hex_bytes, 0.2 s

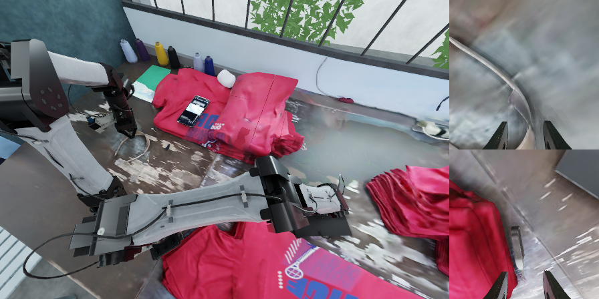R -141 496 8, 5 100 -3, -50 5 86, 35. L -389 542 378, -14 97 -18, -42 10 90, 36. Camera 563, 1 87 49, 100 -1 0

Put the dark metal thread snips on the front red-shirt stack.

7F98038197FF8007EF9C08018017FB8008008009FB
